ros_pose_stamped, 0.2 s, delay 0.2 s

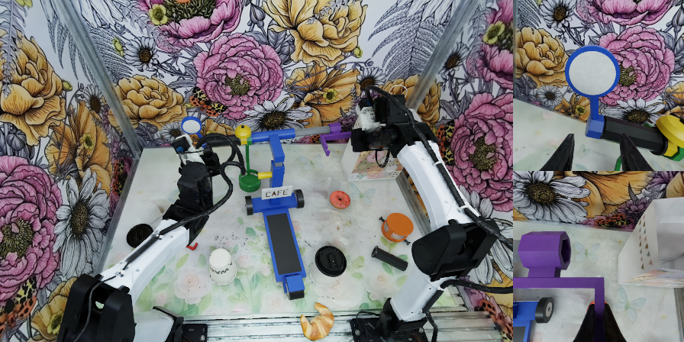R 478 -262 294, 70 6 -72, 11 -99 2, 8. L 424 215 322, 99 10 -1, 10 -93 35, 44. Camera -109 72 860, 64 -2 -77, -3 -100 0
right_pose: {position: {x: 0.4783, y: -0.2617, z: 0.2941}, orientation: {x: -0.925, y: -0.054, z: -0.377, w: 0.012}}
right_gripper: {position: 0.0079}
left_pose: {position: {x: 0.4243, y: 0.2149, z: 0.3220}, orientation: {x: 0.692, y: 0.162, z: 0.698, w: 0.088}}
left_gripper: {position: 0.0442}

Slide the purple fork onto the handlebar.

right_pose: {position: {x: 0.4756, y: -0.2349, z: 0.2950}, orientation: {x: -0.921, y: -0.085, z: -0.377, w: 0.045}}
right_gripper: {position: 0.0000}
left_pose: {position: {x: 0.4243, y: 0.2150, z: 0.3220}, orientation: {x: 0.693, y: 0.163, z: 0.697, w: 0.088}}
left_gripper: {position: 0.0440}
